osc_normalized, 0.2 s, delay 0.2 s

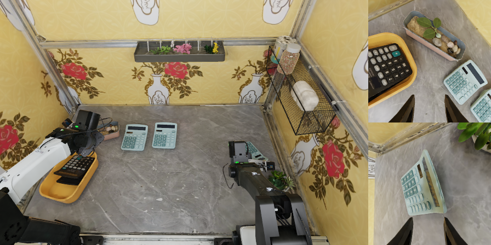R 308 -357 80, 56 -40 -73, -80 -3 -60, 41. L 345 287 186, 55 29 -78, 72 -64 27, 41. Camera -149 -120 859, 67 3 -75, 2 -100 -3

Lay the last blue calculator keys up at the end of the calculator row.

[0.003, 0.002, 0.003, 0.002, -0.002, 0.003, 0.11, 0.000, 0.000, 0.000, 0.000, 0.000, 0.000, 0.12]
